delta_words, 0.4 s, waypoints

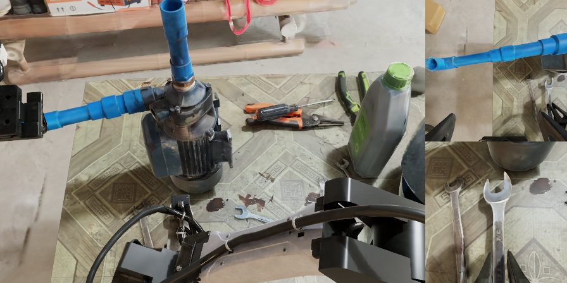R -55 737 316, -9 77 63, 99 3 10, 16. L -293 478 391, -1 90 43, 100 -3 8, 92. Camera 774, 0 79 61, 100 0 0

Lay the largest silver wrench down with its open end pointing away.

R right 9 down 23 away 3 cw 2 tipright 3 close 16 L right 0
